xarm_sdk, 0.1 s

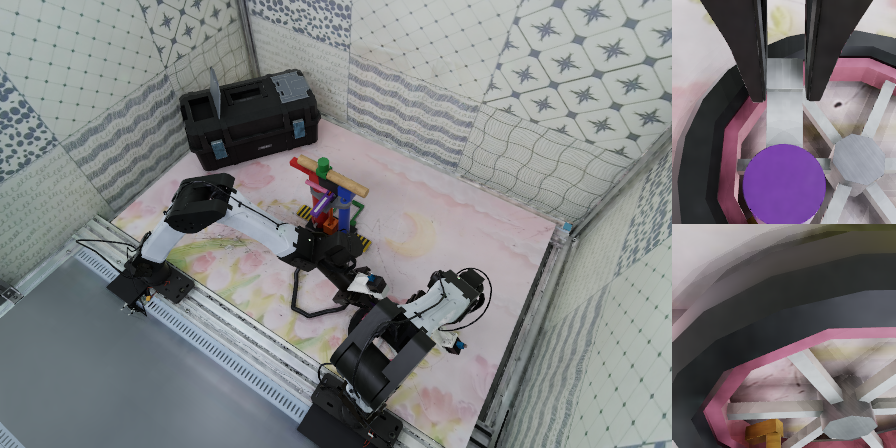R 216 -299 62, -1 38 -93, -100 1 2, 14. L 217 -223 47, -2 -83 -56, -100 1 2, 16. Camera -131 -339 964, 46 30 -84, 54 -84 0
right.set_servo_cartesian([216.3, -299.4, 61.9, 178.8, 22.1, -91.0])
right.set_gripper_position(131)
left.set_servo_cartesian([217.0, -222.7, 46.9, 177.6, -55.8, -88.8])
left.set_gripper_position(146)

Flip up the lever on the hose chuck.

right.set_servo_cartesian([213.3, -275.8, 80.8, 178.6, 26.6, -90.6])
right.set_gripper_position(108)
left.set_servo_cartesian([211.3, -211.2, 20.0, 175.5, -50.6, -86.2])
left.set_gripper_position(0)
